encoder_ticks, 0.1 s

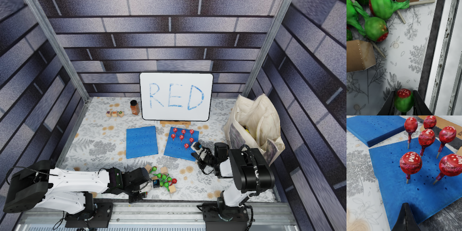R joints 2 90 12 37 -41 -33, 275 -182 31, 53 68 -51, 80 -60 4, 0. L joints -70 76 29 -24 4 10, 77 66 19, 5 -33 -94, -99 -17 1, 26. Camera -142 -76 873, 64 0 -77, 0 -100 0
2075,3070,2181,2470,1582,1677,0,1255,2915,2383,1779,2092,2162,26

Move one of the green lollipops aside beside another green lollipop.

2077,3074,2180,2432,1590,1681,0,1261,2925,2392,1798,2093,2163,0
